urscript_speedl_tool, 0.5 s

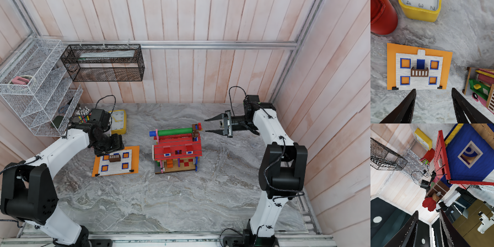R 91 618 498, -97 22 7, 9 62 -78, 37. L -306 762 482, 10 94 31, 96 -18 23, 65. Camera 877, 0 77 64, 100 0 0

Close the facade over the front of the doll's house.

speedl(in_tool([-0.001, 0.000, 0.000, 0.00, 0.00, 0.00]), a=5) # right
rq_move(156) # right
speedl(in_tool([0.002, -0.024, 0.037, 0.12, -0.01, 0.14]), a=5) # left
rq_move(75) # left
